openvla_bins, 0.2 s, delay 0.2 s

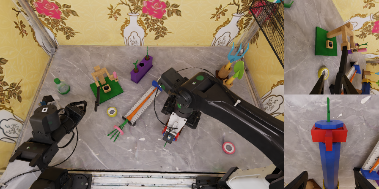R 138 85 602, 5 40 92, -86 -44 24, 75. L -242 47 643, 22 -48 85, 58 -63 -51, 30. Camera 726, -2 -49 -87

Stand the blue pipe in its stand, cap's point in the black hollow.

128 128 128 128 128 128 214 128 128 128 127 127 128 85
